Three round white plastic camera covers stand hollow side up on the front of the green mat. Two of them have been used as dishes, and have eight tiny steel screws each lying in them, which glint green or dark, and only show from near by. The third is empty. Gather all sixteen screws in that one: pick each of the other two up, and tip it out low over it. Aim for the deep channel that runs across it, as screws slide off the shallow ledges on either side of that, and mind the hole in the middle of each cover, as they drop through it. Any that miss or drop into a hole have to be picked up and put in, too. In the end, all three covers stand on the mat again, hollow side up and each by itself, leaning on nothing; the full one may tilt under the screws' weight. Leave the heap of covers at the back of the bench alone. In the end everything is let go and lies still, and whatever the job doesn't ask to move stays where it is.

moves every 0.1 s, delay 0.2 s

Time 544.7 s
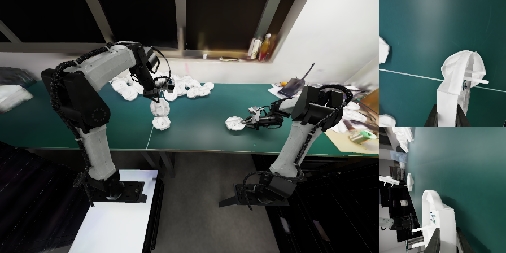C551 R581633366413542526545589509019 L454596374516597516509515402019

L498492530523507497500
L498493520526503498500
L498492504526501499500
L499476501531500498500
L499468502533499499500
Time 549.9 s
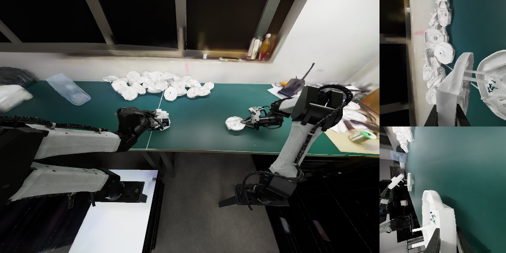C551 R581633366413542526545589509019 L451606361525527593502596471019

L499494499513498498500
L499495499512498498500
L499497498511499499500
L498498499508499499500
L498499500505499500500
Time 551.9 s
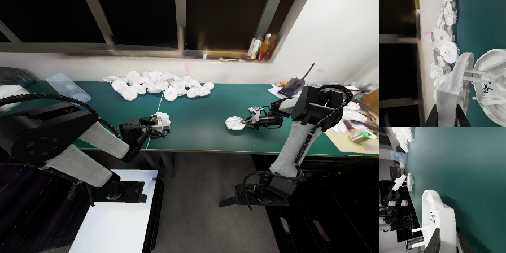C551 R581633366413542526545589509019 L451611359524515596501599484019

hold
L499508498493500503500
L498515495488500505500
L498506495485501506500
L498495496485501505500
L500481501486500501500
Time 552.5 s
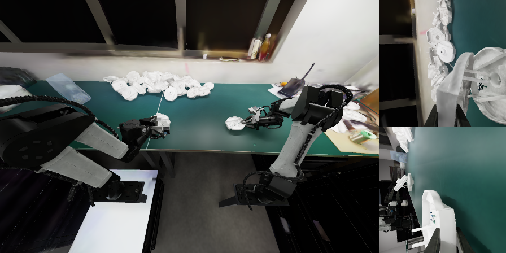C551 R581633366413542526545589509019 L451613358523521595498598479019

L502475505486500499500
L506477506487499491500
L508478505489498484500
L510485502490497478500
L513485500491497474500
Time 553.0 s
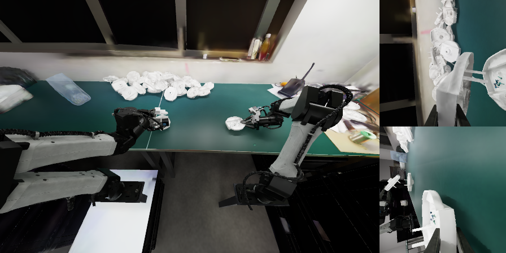C551 R581633366413542526545589509019 L451601359523527594501596472019

L516484498491497472500
L518482498492497471500
L518481498492497471500
L517483498491496471500
L516484498490496471500
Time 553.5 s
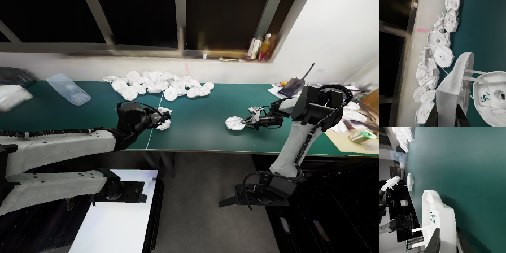C551 R581633366413542526545589509019 L456600359527532591527588462019

L516485498490496471500
L516488497489496471500
L517490496489496472500
L518493496488496472500
L519495496487496472500
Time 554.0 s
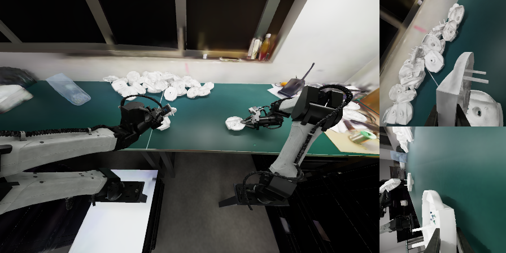C551 R581633366413542526545589509019 L461599357532534589554570454019

L519498497486496473500
L519501496485496473500
L519503495485497474500
L520504495484497474500
L520506494484497474500
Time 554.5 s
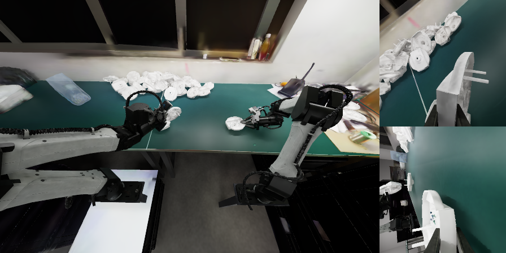C551 R581633366413542526545589509019 L467601355537536586574544449019

L521508493483497474500
L522507493483497474500
L522508492483498474500
L523508492483498474500
L523507491483498474500
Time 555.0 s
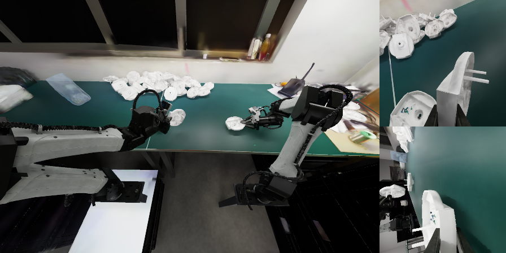C551 R581633366413542526545589509019 L472607352541542581586513450019

L523507491484497474500
L523507490483497474500
L522508490483497474500
L521509488482497474500
L521509488482497475500
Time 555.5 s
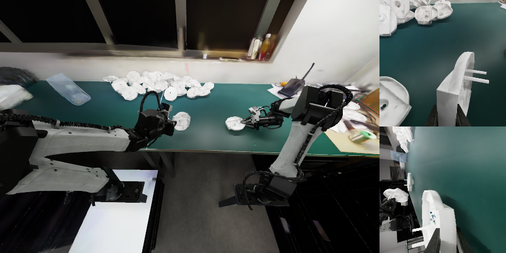C551 R581633366413542526545589509019 L478612349548546575588481456019

L521509487482498475500
L521507487482498476500
L521506486482498476500
L522505486481497476500
L521505486481497476500
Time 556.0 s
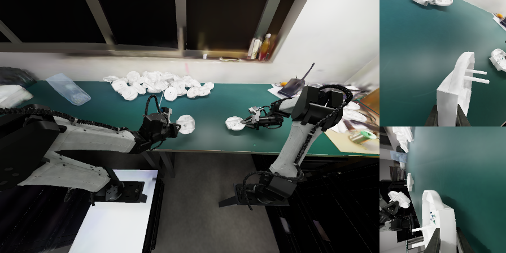C551 R581633366413542526545589509019 L484617346555547569581451469019

L520505486481497476500
L520505486481498476500
L520504486480498476500
L521504486480498477500
L520504485480498477500
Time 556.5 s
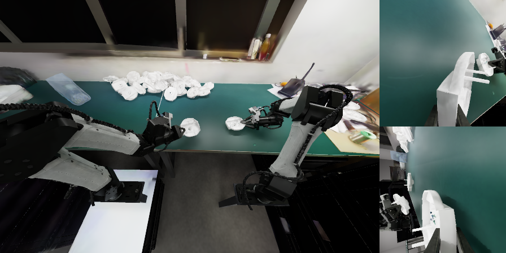C551 R581633366413542526545589509019 L490621341563546562565425489019

L520506485479498478500
L518505486480498479500
L517502489481498479500
L514506491487500484500
L511510492492501489500
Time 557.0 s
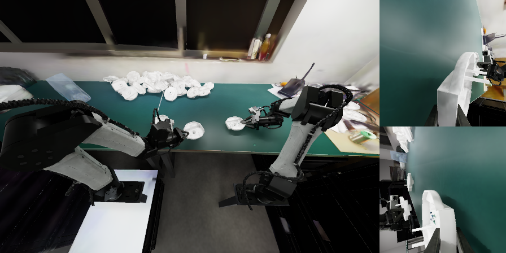C551 R581633366413542526545589509019 L495625337569544557548413509019

L509512492495502494500
L508506494498503495500
L507502496499503496500
L504502496498503498500
L503505495497503499500
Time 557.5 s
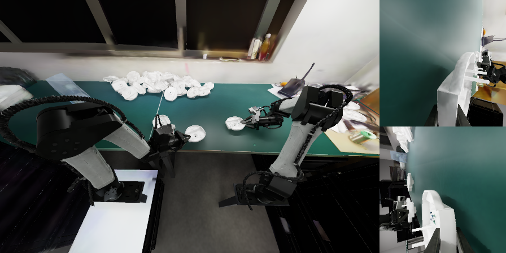C551 R581633366413542526545589509019 L498630336572543555540410518019

L502508494497503500500
L501511493496503501500
L501511493496503501500
L502506494497503501500
L503504494497503500500
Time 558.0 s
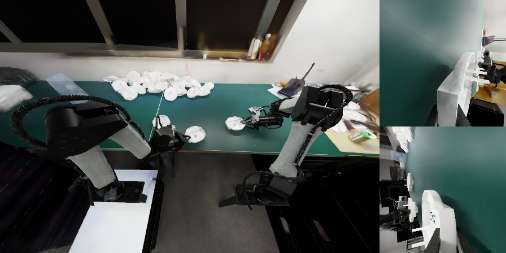C551 R581633366413542526545589509019 L497632335572544554541411518019

L503503495498503500500
L503503495498503500500
L503503495498503500500
L503503495498503500500
L502502495498503500500
L502502496
L501502497
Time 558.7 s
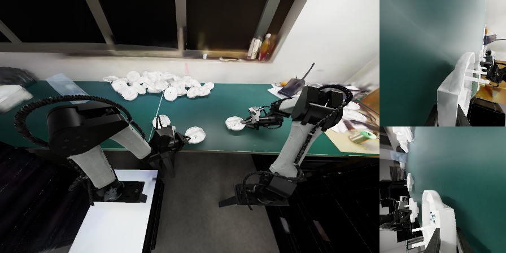C551 R581633366413542526545589509019 L498633335572545553541411519019

L500502498
hold
hold
L499502500
L499502500
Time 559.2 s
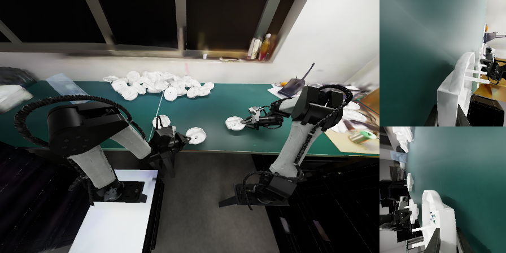C551 R581633366413542526545589509019 L498633334573545551541411519019

hold
hold
hold
hold
hold
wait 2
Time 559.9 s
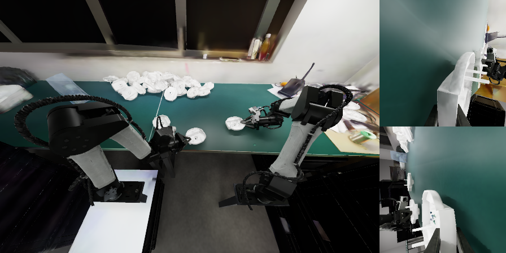C551 R581633366413542526545589509019 L498633334573546551542411519019

R495497499496500501500
R490494499492500502500
R477488498485499502500 L500499501500499500514
R464483497479497501500
R469483498482497500500
R471480496481498498500
R474478495479499496500
R472475493477499495500 L496496497
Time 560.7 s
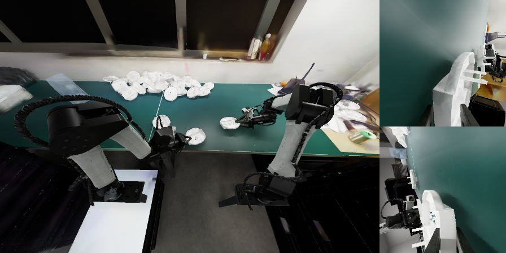C551 R569633365410542513542591494019 L498634334573546551542411520032

R469472492477499494500 L491493493
R467471488476499493500 L486486490
R470472485475500491500 L483478488
R473473485475501491500 L489466493
R475474484476502491500 L492460496
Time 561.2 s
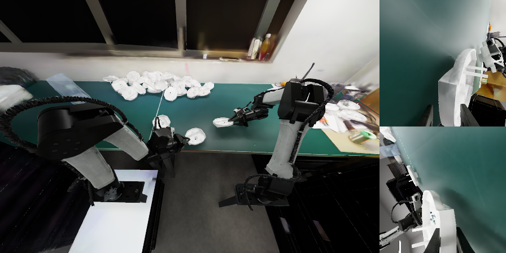C551 R558629363412547499545585472019 L495632331573547551542412520032

R483478487481502492500 L494471498
R482478487481501492500 L487495497495502510500
R480477486479501492500 L480516496492504518500
R474477487479499490500 L469514499492506523500
R470479487478497489500 L463501503495507524500
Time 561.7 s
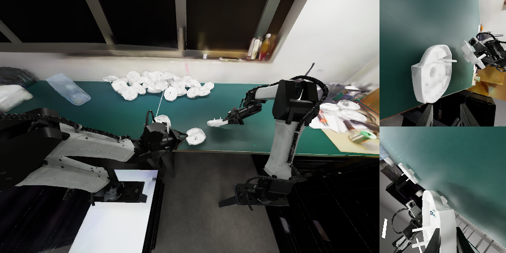C551 R549625358415550486550571451019 L492621329572547550543412520032

R468481494489493487500 L461485507498508522520
R468485499498491487500 L461481506500509521520
R479493499500492489500 L469489500499509517510
R485496500505492490500 L469489497498509517521
R490496503509492491500 L467485497498509517520
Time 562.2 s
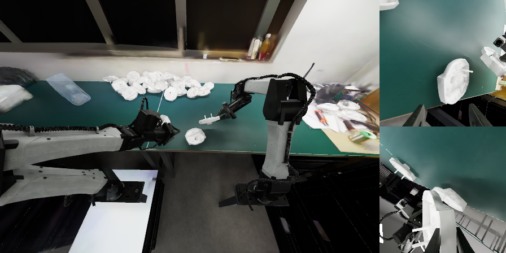C551 R535618358422557474561561450019 L479618334560565547564426521051

R492497505510493492500 L469478501500508515510
R491495508513492494500 L467472502502508514521
R489493510516491494500 L466473500501508514521
R489493512517490495500 L466475500501507514511
R489492514520489496500 L465473499501508514500
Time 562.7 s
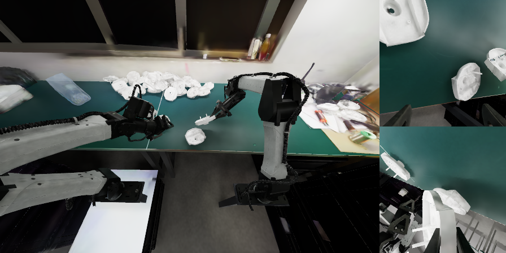C551 R529617359429564471570560460019 L467612336549575543577439518086

R489491515521488497500 L464472498501508514500
R491493515521489497500 L466473498501507513500
R491492516522488498500 L465471496501508513500
R490492517523488498500 L464471495501508514500
R491491517522488499500 L465472495501507513500
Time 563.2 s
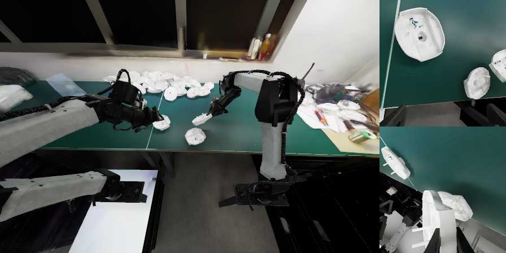C551 R525615362434570473575562477019 L454602339539582542586452514091

R490490518523488499500 L464473495500507514500
R490490519524487500500 L462474494499507515500
R490491518523488500500 L464477494499506514500
R489490519524487501500 L463478494498506515500
R489490519524487501500 L461480493497506516500
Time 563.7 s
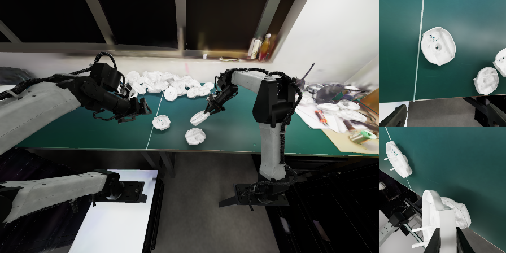C551 R521613365437574477576565498019 L442590341530585543593463507091

R490489519524488501500 L462480495497505515500
R490489520524488502500 L461479494498505516500
R489488520524487503500 L460479492497506516500
R489487519524487503500 L462480492497505515500
R489486519524487504500 L461478493497505515500
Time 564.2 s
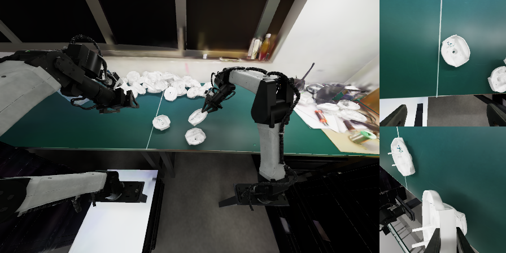C551 R518612367438576481574565518019 L429581342520588543597477503091

R488487518524487504500 L461478492497505515500
R489486518523487504500 L463479493498505514500
R487485518525486505500 L466478497500503513500
R486484518527484506500 L468477500501501511500
R484484517527482505500 L476484501501500508500
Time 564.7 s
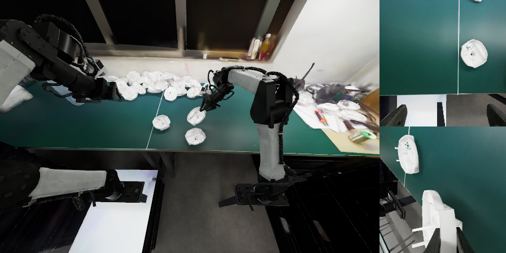C551 R515610370437576484567564537019 L415571342508589545600491500091

R484483516528481505500 L484492498499500506500
R483482516528481502500 L492499495497501504500
R483484515528482498500 L493499495498501503500
R483484514529483495500 L494499496498500503500
R483485513529483492500 L494498497
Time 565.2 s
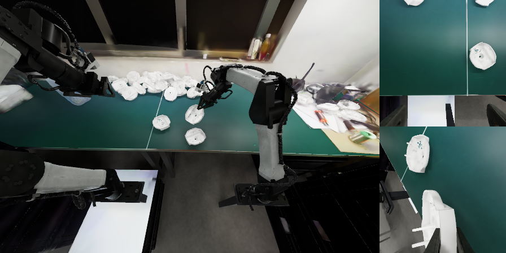C551 R509606372436576489554554565019 L410566344503588547600497499091

R484485513530484492500 L495498497
R485481515531484493500 L496499498
R486480514531485493500 L497501498
R487475515531485494500
R490473516527489496500
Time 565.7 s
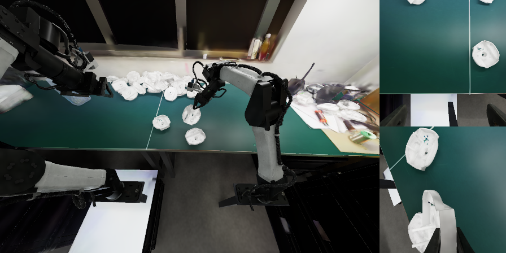C551 R503606371445583493543536583019 L409566343501589546600499499091

R490468516526490497500
R491465517526491498500
R490464517526490499500
R491466515523492500500
R490465514521494501500
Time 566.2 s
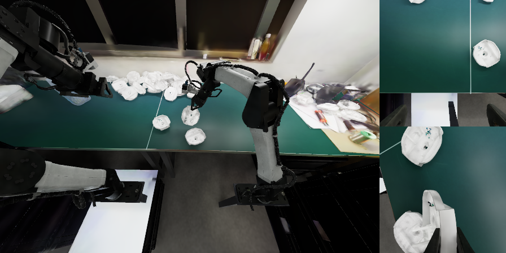C551 R500606371452588498532520593019 L408566342501589545600500499091

R490464514520495503500
R488462513520495503500
R489463514519496504500
R491463514518497504500
R493464515517498504500
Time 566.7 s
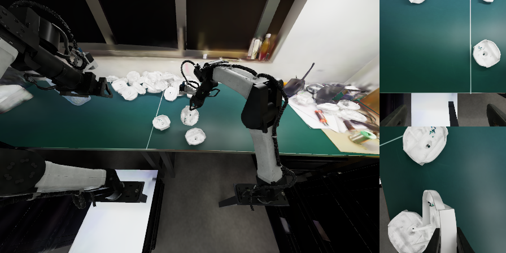C551 R498606370455589500525513596019 L408566342501589545600500499091

R494465515516499504500
R494465515516499504500
R495466514515499504500
R495469513514499504500
R495478510510500503500
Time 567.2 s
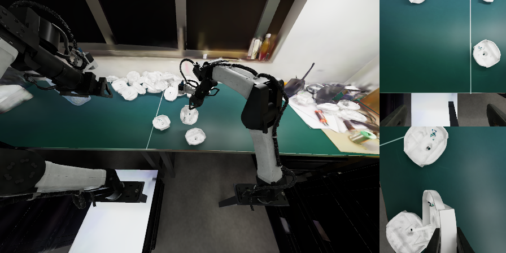C551 R497602371454589504523507597019 L408566342501589545600500499091

R497491506506500502500
R498502503
R500508501
R501509499
R501509498497500499500
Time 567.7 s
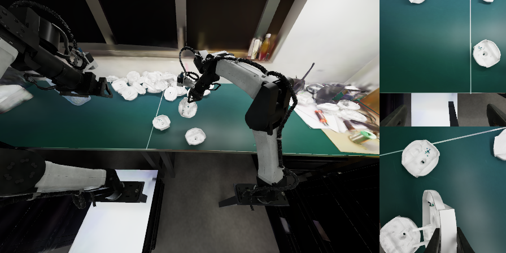C551 R495594374451586514523497597019 L408566342501589545600500499091

R502509497497500499500
R502508497497500499500
R501507498
R500503499
R500503500
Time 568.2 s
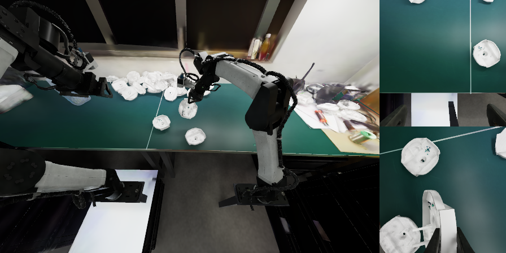C551 R496596374451586513523498597019 L408566342501589545600500499091

R500502500
R500502500
R500502500
R500502500
R500502500
R500502500
R500502500
R500502500
R491498506504502503500
R482494512510503505500
R470492511515504508500
R460490506518505509500
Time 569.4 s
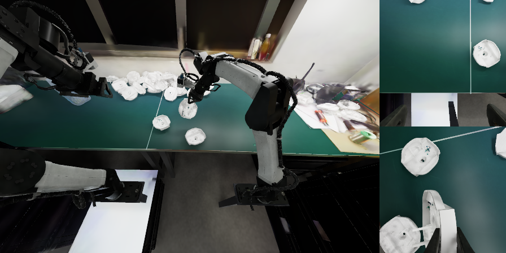C551 R495596374451586514523497597019 L408566342501589545600500499091

R456483500521505510500
R454469500525505511500
R457462502526505511500
R459462503526505511500
R465468502525504508500
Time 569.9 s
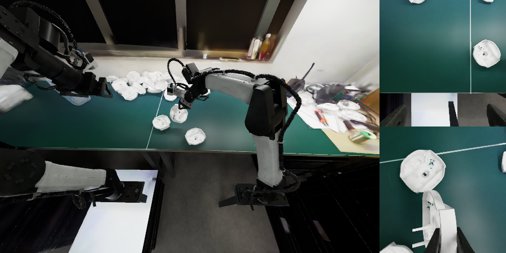C551 R481603370447582523521486597019 L408566342501589545600500499091

R471474500524503505500
R477474499524502502500
R482472499524501500500
R488468500526500499500
R491466501526499499500
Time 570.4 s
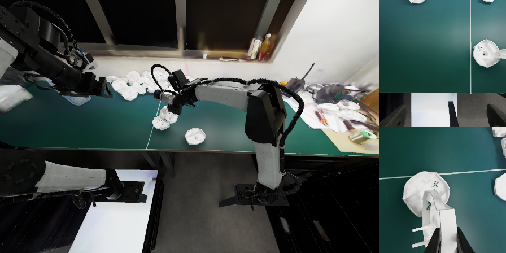C551 R467603366446576536517467593019 L408566342501589545600500499092

R495465501527500499500
R496464501527501499500
R496466499525502500500
R496467499523502500500
R498468501520503502500
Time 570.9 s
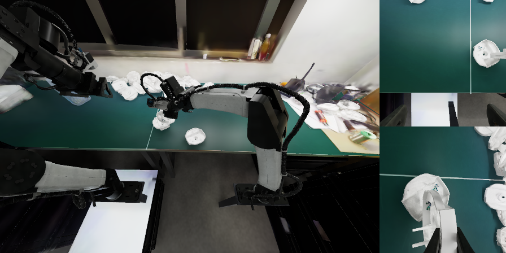C551 R463603361450572549506447584019 L408566342501589545600500499092

R500469502517503503500
R501470502514503504500
R500470501512502505500
R499471499511502505500
R499471499510502505500
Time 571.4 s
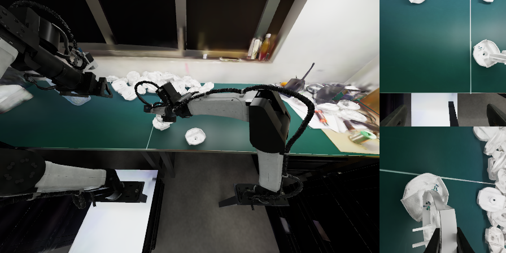C551 R461604359453570554501439579019 L408566342501589545600500499092

R500470501509503506500
R500469503509503506500
R501470504508503507500
R501469504508503507500
R501470504508503507500
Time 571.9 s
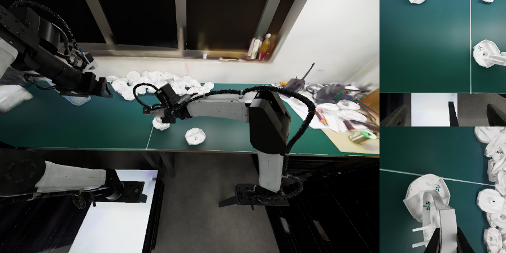C551 R461605357453569555499438578019 L408566343501589545600500499092

R500472504508503506500
R499479503506502505500
R498490502503501503500
hold
R501506500
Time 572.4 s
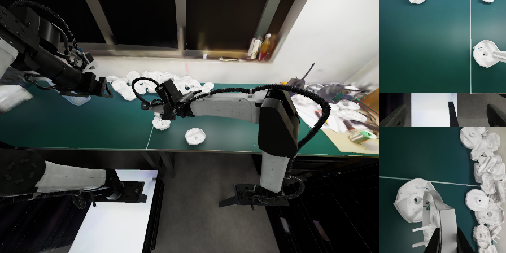C551 R461596358450562561505432573019 L408566343501589545600500499092

R501506500
R501505500
R500504500
R500504500
R500503500
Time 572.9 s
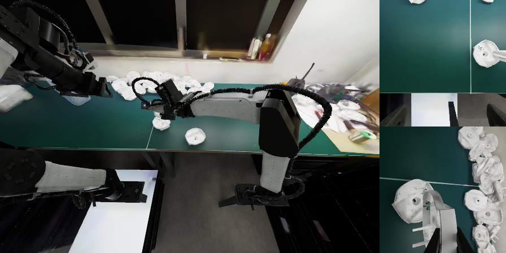C551 R461596358450561561506432573019 L408566343501589545600500499092

R500504500
R500503500
R500503500
R500503500
R500503500
R500503500
R500503500
R500503500
R500503500
R500503500
R499498502504501501500
R497494504509502502500
R496494501514502503500
R496493498517502503500
R495491494518502503500
R495484494518502504500
R496479496518502506500
R498477497518502506500
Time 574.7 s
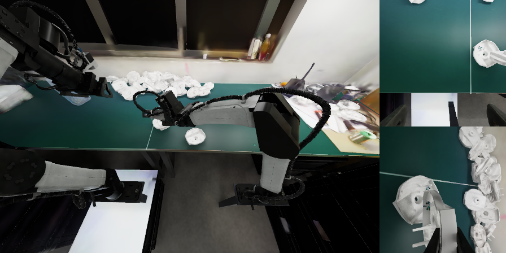C551 R461603356452556567503425566019 L408566343501589545600500499092

R499477497518502506500
R499475497518502507500
R498473496518502507500
R498474495518502507500
R499474495518502507500
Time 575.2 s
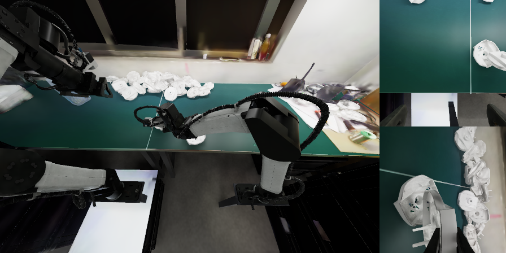C551 R460606352452545575502415552019 L408566343501589545600500499092

R499476495517502506500
R500478495517502506500
R499481496517502506500
R500485495516502505500
R500489495516503505500
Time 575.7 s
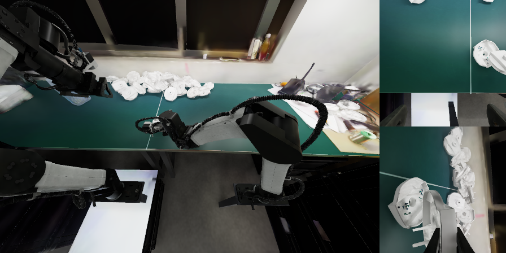C551 R460604350450532581503408539019 L408566343501589545600500499092

R500497494515503503500
R501504493515502502500
R501507494511502500500
R501505496508502500500
R500502498506502500500
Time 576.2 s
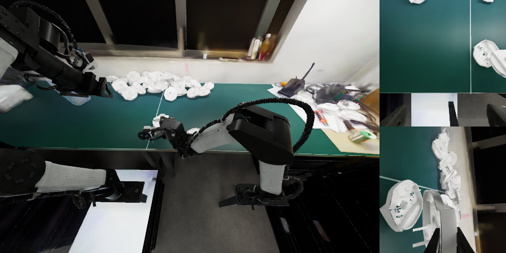C551 R460604347449518584504403523019 L408566343501589545600500499092

R501503498504501500500
R501508497
R501512496502501498500
R501510496
R501507497
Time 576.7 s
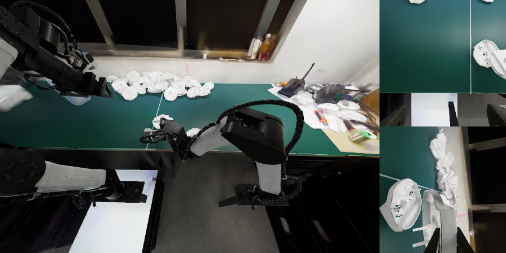C551 R460605346450514585503402518019 L408566343501589545600500499092

R501504497
R501503498
R501504498
R501504498
R501504498
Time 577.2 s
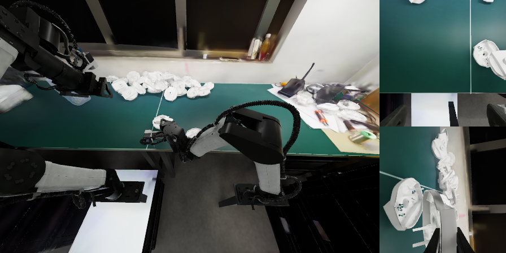C551 R460606346450514585502402517019 L408566343501589545600500499092

R501503499
hold
hold
hold
hold
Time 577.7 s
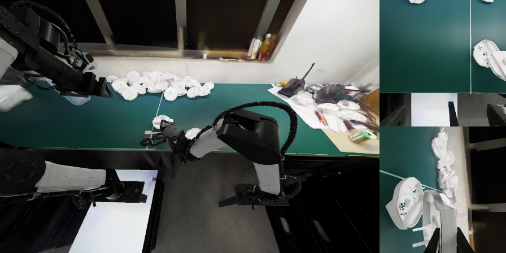C551 R460607345451513586502401517019 L408566343501589545600500499092

hold
R500501499497499496500
R501500498494499492500
R502490499487498492500
R502475501482498496500
R508460508479498507500
R513455514479499516500
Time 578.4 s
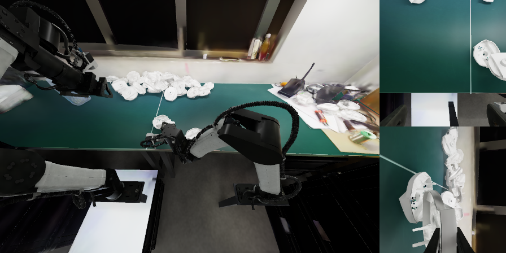C551 R461612344453524585492403523019 L408566343501589545600500499092

R527470521475501517500
R533485523472502515500
R536490519470501514500
R536489515470501514500
R536486512471501515500
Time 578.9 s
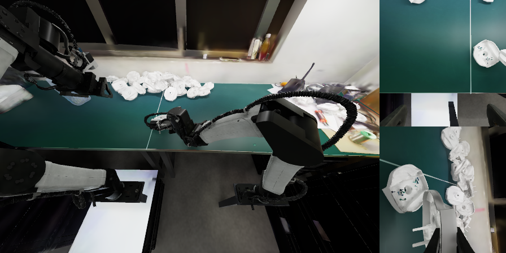C551 R470602353451537579507411545019 L408566343501589545600500499092

R537484511471502515500
R536483509471502516500
R535480508471502516500
R534479505472502517500
R534479502472503517500
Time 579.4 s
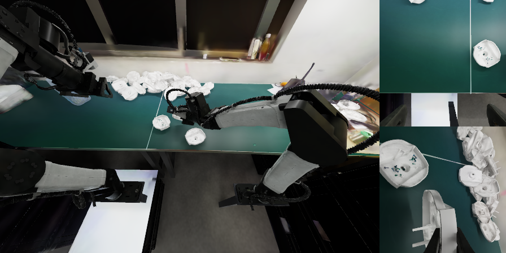C551 R487604362451554568522432570019 L408566343501589545600500499092

R534481498473503517500
R533482497473503517500
R534482496473503518500
R534481495474503518500
R534481494474504518500
